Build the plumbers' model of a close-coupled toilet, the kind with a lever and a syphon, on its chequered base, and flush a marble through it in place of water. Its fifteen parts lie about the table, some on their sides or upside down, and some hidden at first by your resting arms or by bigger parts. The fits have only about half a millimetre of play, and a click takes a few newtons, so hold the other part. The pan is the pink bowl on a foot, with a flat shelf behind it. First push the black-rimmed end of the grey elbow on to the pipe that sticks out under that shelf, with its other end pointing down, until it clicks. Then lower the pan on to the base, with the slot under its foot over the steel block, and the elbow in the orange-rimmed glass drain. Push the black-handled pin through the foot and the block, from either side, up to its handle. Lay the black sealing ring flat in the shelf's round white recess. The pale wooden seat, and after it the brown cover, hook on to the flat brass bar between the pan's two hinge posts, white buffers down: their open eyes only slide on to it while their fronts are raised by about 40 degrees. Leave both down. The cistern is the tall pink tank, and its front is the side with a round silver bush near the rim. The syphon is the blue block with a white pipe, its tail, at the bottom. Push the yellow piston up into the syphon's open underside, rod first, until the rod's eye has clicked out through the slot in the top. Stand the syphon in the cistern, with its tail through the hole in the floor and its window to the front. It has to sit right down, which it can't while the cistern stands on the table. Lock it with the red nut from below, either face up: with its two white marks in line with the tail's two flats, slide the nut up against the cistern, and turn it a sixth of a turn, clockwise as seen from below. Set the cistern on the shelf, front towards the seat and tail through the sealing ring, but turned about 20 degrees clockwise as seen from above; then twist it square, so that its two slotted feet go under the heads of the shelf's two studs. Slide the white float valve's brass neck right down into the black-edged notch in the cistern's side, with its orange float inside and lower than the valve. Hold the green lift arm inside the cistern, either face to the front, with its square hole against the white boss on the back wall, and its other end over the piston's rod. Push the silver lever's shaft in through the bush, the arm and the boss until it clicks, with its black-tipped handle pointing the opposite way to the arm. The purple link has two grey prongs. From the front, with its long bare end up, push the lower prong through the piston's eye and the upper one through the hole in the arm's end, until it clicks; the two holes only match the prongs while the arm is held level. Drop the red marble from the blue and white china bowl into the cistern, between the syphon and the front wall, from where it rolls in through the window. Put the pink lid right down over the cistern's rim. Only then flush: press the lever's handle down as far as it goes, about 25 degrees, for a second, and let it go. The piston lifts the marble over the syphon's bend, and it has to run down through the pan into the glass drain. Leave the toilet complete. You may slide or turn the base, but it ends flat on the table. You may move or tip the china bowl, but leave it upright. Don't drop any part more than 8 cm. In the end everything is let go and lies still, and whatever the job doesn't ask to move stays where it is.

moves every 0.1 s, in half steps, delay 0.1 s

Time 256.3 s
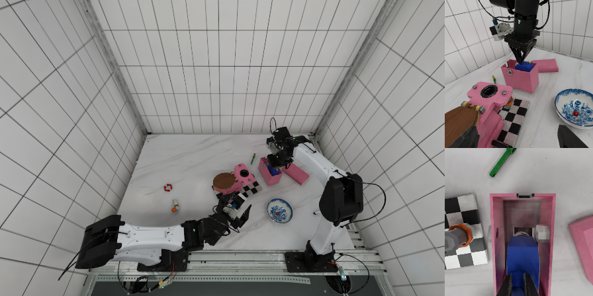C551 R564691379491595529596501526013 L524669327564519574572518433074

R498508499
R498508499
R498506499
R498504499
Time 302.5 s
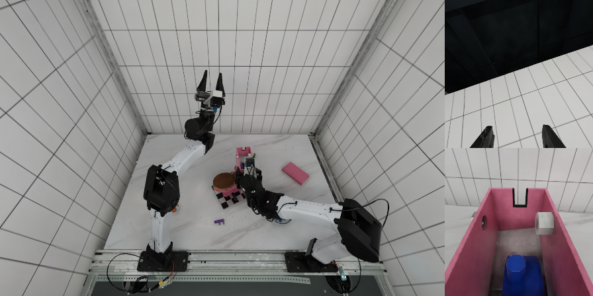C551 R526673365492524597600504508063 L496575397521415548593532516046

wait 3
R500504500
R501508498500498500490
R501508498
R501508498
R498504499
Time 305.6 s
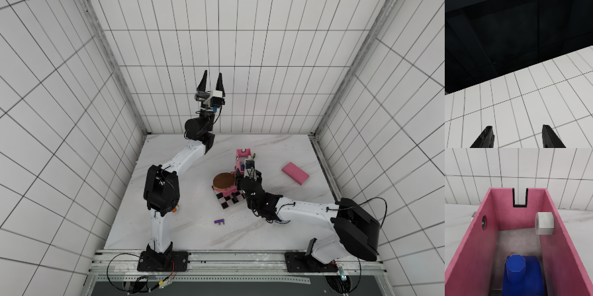C551 R526676364491524597600505508063 L496575397521415548594532516045

R500514500
R500510500
R500510500
R500510500
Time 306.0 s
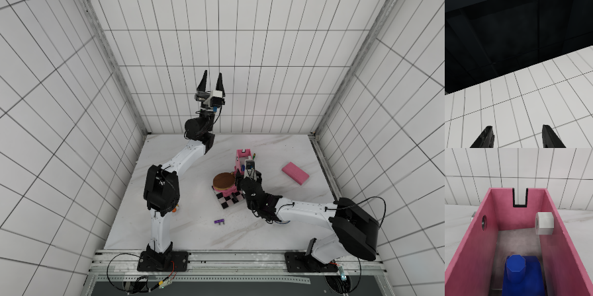C551 R526677364491523597600505508063 L496575397521415548594532516045

R500510500
R500510500
R500510500
R501510498
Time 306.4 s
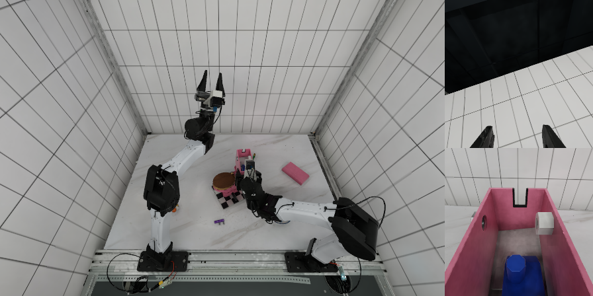C551 R526677365491523597600506507063 L496575397521415548594532516045

R501510498
R501510498
R500508500
R500508500
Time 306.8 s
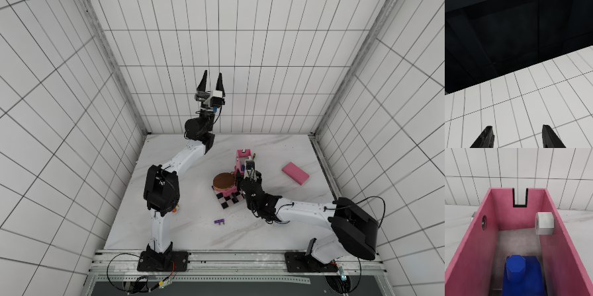C551 R526677364492523597600505507063 L496575397521415548594532516045

R500506500
R498506499
R498506499
R498506499
R500506500
R500506500
R500506500
R499506497
R501506498
R500506500
R500506500
R500506500
R500506500
R500506500
R502504501498494499490
R505500503498490499490
R503500499498482499490
R504500498500478500490
R505500499500474500490
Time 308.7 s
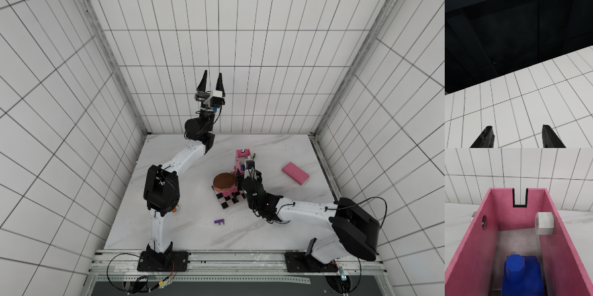C551 R526677365488523596599505512063 L496575397521415548594532516045

R505500499501474498490
R504500498501472498490
R504500498502474497490
R504500498502472497490
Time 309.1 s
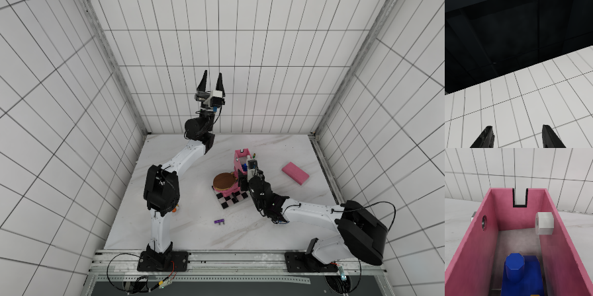C551 R527677365476523594597506523063 L496575397521415548594532516045

R504500498502472497490
R504500498501472498490
R502500497501472498490
R502500497501472498490
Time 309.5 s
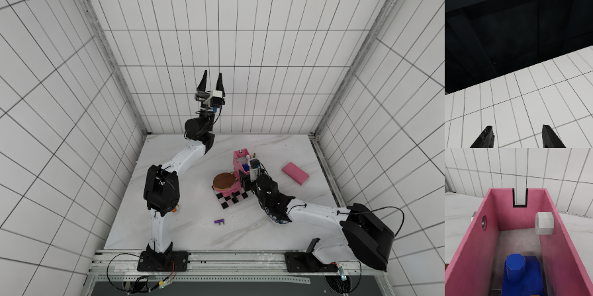C551 R527677365465524591594505535063 L496575397521415548594532516045

R502500497504472498490
R502500497504476498490
R502500497504482498490
R504500498501488498490
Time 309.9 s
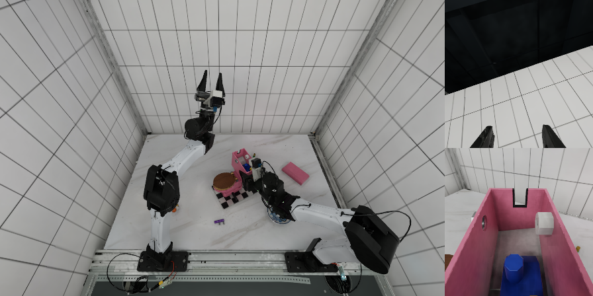C551 R528677364455523586589506545063 L496575397521415548594532516045

R502500497501492498490
R503500495501494498490
R503500495
R503500495
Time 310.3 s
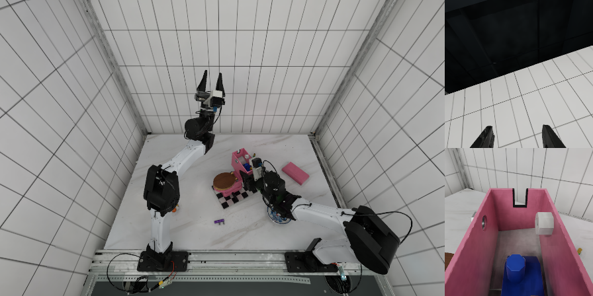C551 R528677365453523585588505547063 L496575397521415548594532516045

R503500495
R503500495
R503500495
R499498497500498500516 L491524492484500495500
R495498497500498500516 L483548483469498489500
R497498498500498500515 L469566477458494484500
R500492500 L464564474455492478500
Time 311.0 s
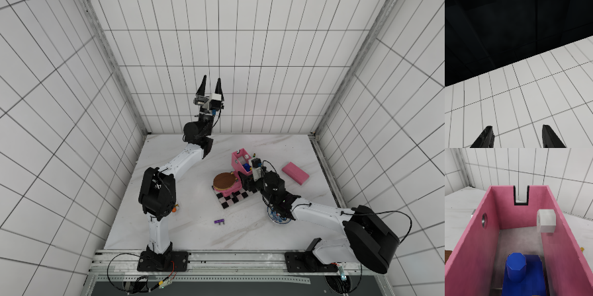C551 R527679364452525584587505549076 L495581395520419556593533514045

R512472488 L460570481452492476500
R519460472505502503500 L458582491447490475500
R529448459507504504500 L461592500444490476500
R533440450507504504500 L463596499444490476500
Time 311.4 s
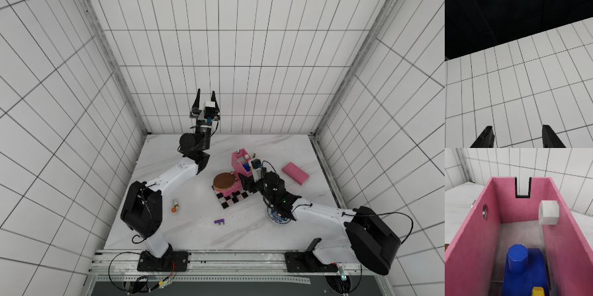C551 R528679363451527583587505549077 L489589389511432573596527511045

R524456463505504503500 L465598500444490476500
R520478482 L465600496443490478500
R516496493500506500500 L465600496442490477500
R512498496 L466604494442490477500
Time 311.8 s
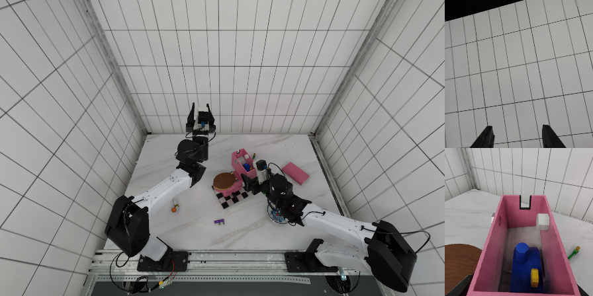C551 R530672358450524583586505550077 L483601386501453588597520510045

R511492497502506501500 L467606492441490478500
R511488497503506502500 L469614493440490480500
R508486498505504503500 L470618491440490480500
R507486497504502505500 L471620490440490480500
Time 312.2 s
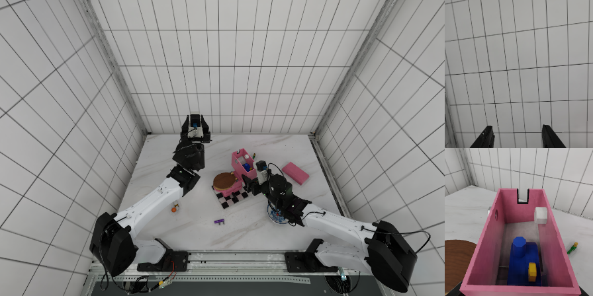C551 R531674358452525584587505549077 L477612383493477597599512510045

R503488499 L469622489439488482500
R500490500 L466620487439488482500
R499492502 L466612482441488481500
R499494502 L464598478445488479500
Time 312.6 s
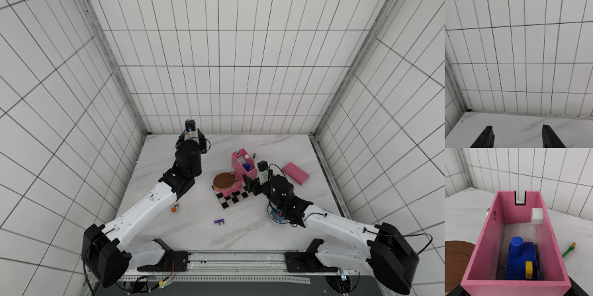C551 R532673357452524584587505548077 L472628380489507599599508510045

R499494502 L462590475446486477500
R499494502 L462588475446486477500
R500496500 L465590472446488477500
L467594473446490477500
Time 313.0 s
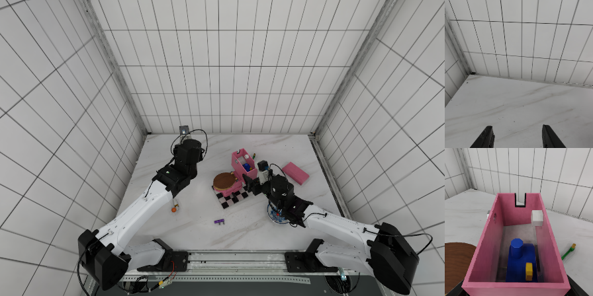C551 R532672357452523584587505548077 L466641376486534593599503514045

L470596473445490479500
L473596475443490478500
L476594474443490478500
L476596474443490478500
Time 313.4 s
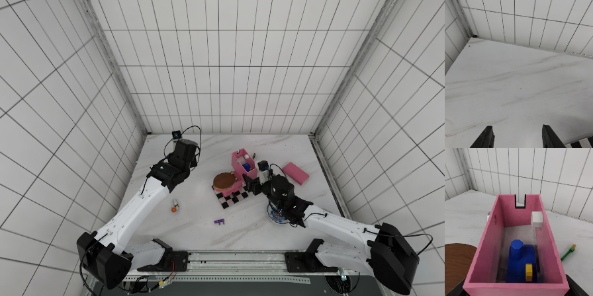C551 R532672357452523585587506548077 L460654371485558580598498520045

L477594472443492478500
L480590472445492479500
L480588472446492477500
L480586472446492477500
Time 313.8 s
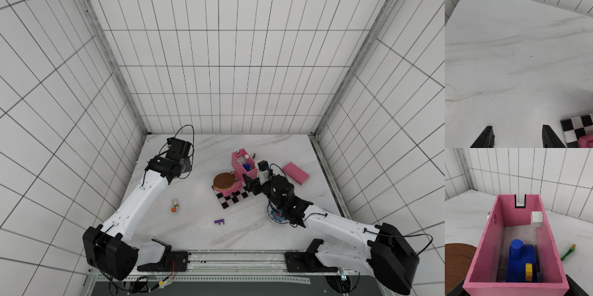C551 R532672357452523585587506548077 L454669366488579560596495526045

L480586472446492477500
L481584473445492479500
L481582473447494480500
L480580472447494480500
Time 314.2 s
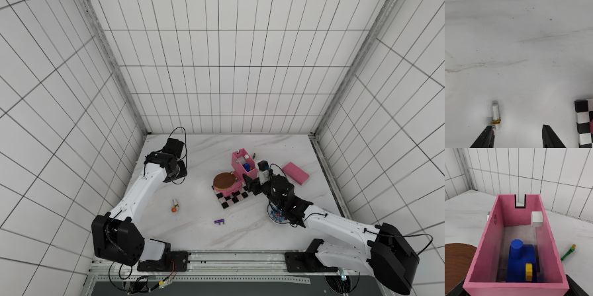C551 R532672357452523585587506548077 L449682361494593536594493533045

L478580471447494480500
L477580468447496480500
L487554478463498485500
L489548479464500486500
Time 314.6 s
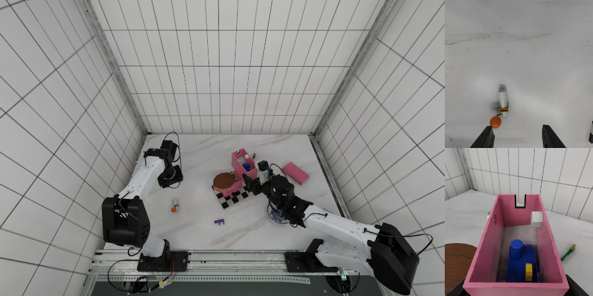C551 R532672357452523585587506548077 L444695356502599511591494540045

L491544480466500487500
L485548482463498487500
L489540484473498491500
L490532485477500491500
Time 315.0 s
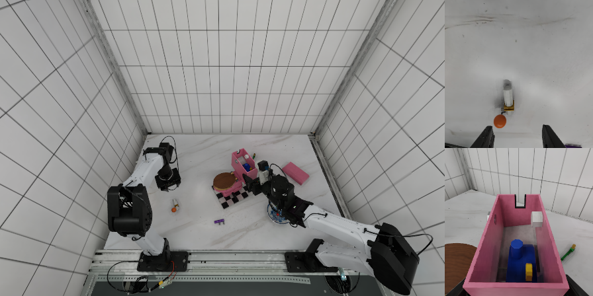C551 R532672357452523585587506548077 L442702354507600497590495543045

L492526486479500492500
L490530485476500493500
L490532485475498495500
L491526488478498494500
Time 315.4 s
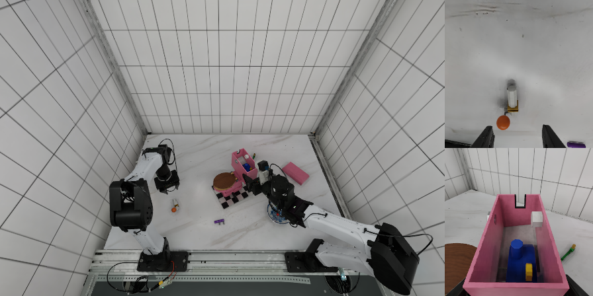C551 R532672357452523585587506548077 L441705352511599490590495543045

L493522489480498495500
L493522489481498493500
L494522487480500495500
L496518488483500494500
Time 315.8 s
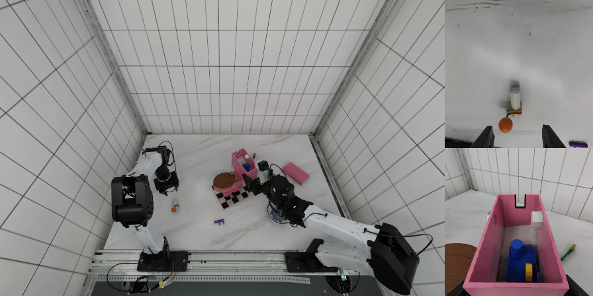C551 R532672357452523585587506548077 L440708351513598485589495545045

L496512491486500496500
L498508492488500497500
L498508492489500498500
L498508492489500498500
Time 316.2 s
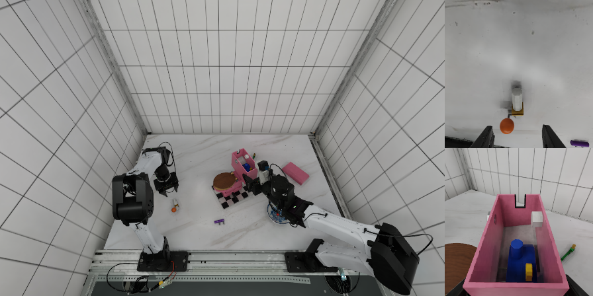C551 R532672357452523585587506548077 L440709351514598483589495544045

L498508492489500498500
L497508493489498498500
L499504495494498499500
L500502496
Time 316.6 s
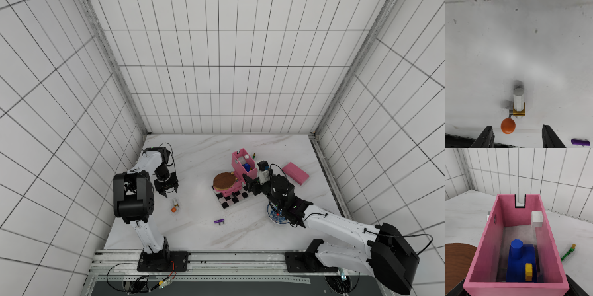C551 R532672357452523585587506548077 L439710350514597479589497545045

hold
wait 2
L503520495500502500500
L507536492502502501500
L510548492
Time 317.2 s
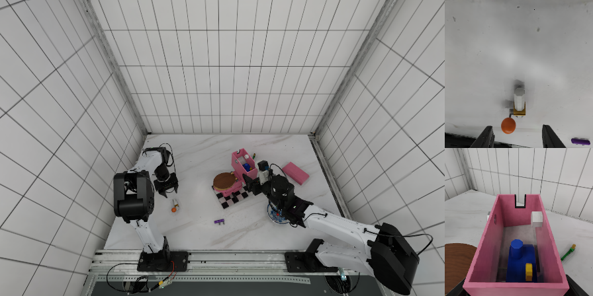C551 R532672357452523585587506548077 L440711350515596478589497545045

L509548496
L507542504505502503500
L507538504505502503500
L506536501
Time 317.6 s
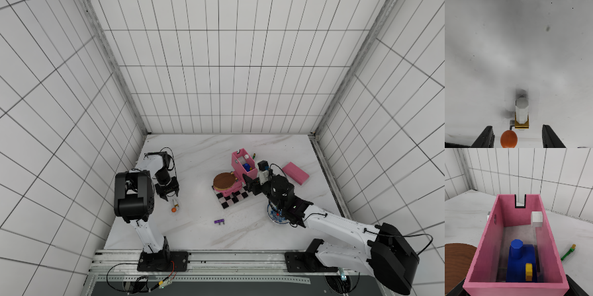C551 R532672357452523585587506548077 L440716348515596478589497545045

L506528501
L503526502
L504528500
L505530496
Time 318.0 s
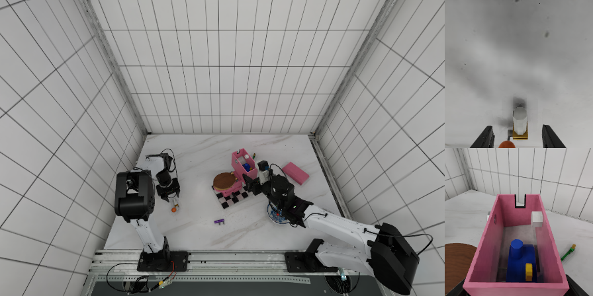C551 R532672357452523585587506548077 L440719348514597479590496544045

L505530496
L505522499
L504516500
L504514500
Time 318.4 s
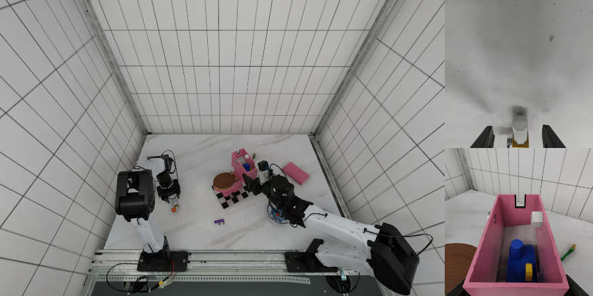C551 R532672357452523585587506548077 L440721348514597479590496544045

L504512498
L504512498
L502510497
L501508498
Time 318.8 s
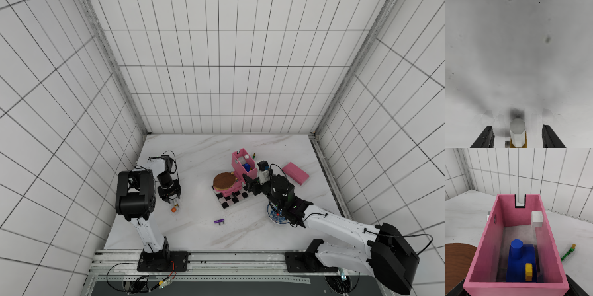C551 R532672357452523585587506548077 L441722348514597479590496544045

hold
hold
hold
hold
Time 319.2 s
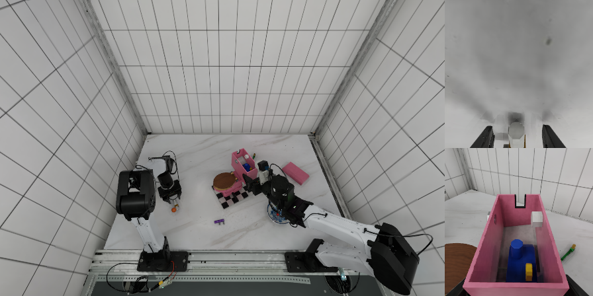C551 R532672357452523585587506548077 L441723348514597479589496544045

L499500497500502500460
L499500497500502500460
L498498499500500500476
L498498499502500501488
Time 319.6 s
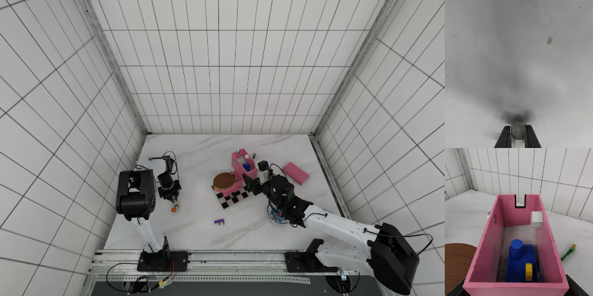C551 R532672357452523585587506548077 L441723348514597479589497545014

L498498499500502500488
L498498499500500500488
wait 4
L508462502502502497490
L516426508505502491490
L544402524513500478490
L571386545524500463490
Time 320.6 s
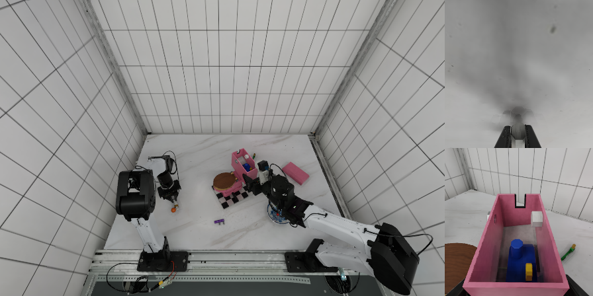C551 R532672357452523585587506548077 L442720347515597478589496545014

L593388551526502453490
L604394548526502445490
L607396548525502443490
L608392549526502441490
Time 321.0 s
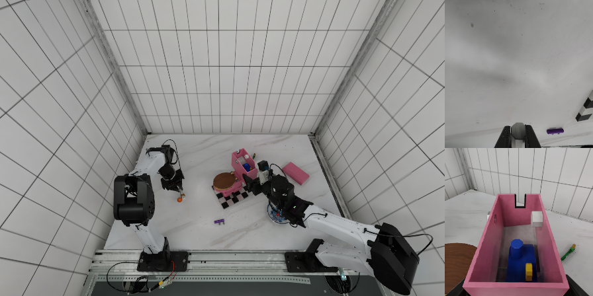C551 R532672357452523585587506548077 L453706355532594490587475542014

L610384554529500440490
L610380557530500439490
L610378557530500439490
L608376560533498438490
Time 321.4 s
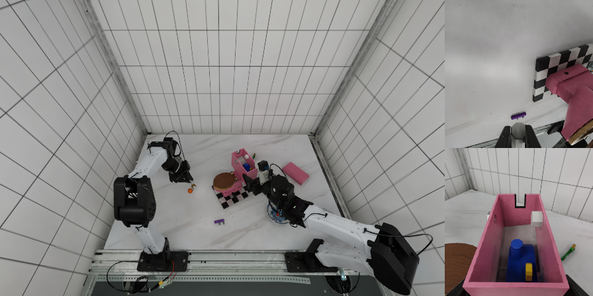C551 R532672357452523585587506548077 L467694362553585499579451537014

L609372563535498437490
L608368565536498436490
L580388550530500450490
L580382553533500450490
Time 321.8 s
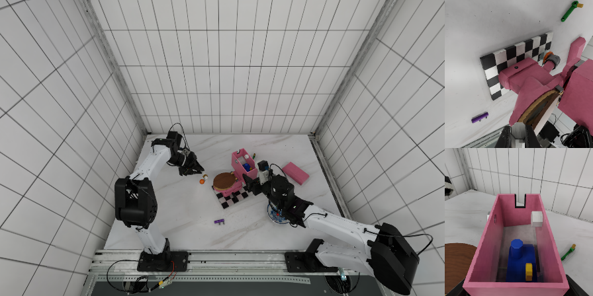C551 R532672357452523585587506548077 L481682369571570507564431533013

L584374555535500446490
L597360560538502441490
L575378545534504451490
L575374545534504451490
